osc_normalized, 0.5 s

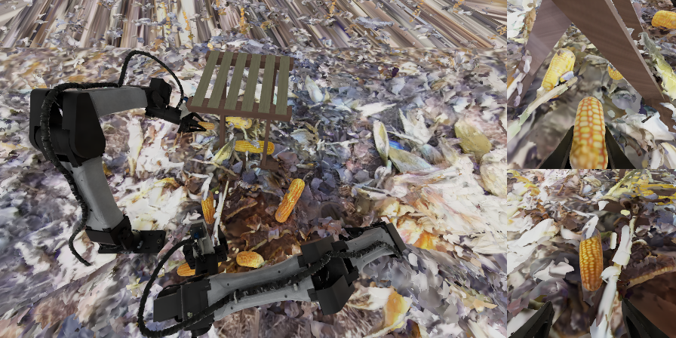R 22 137 63, 82 21 -53, 22 -97 -3, 71. L 424 191 76, 1 -83 -55, -100 -1 0, 29. Camera -34 -1 621, 44 -1 -90, -1 -100 1

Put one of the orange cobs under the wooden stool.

[0.003, 0.001, -0.002, -0.003, -0.009, 0.004, -0.54, 0.002, 0.000, 0.000, -0.007, 0.006, -0.002, 1.00]
